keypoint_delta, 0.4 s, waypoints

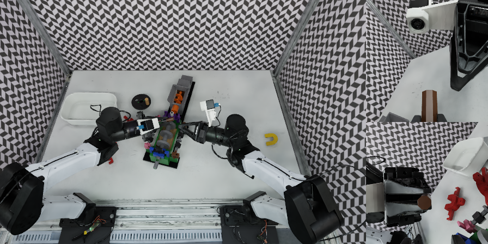R 8 650 377, -95 6 32, 24 80 55, 31. L -58 644 397, 93 9 35, 25 53 -81, 12. Camera 880, 1 85 52, 100 -1 0

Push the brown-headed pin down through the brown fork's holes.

R479490514501493500503499508 L500499500497495512503507492
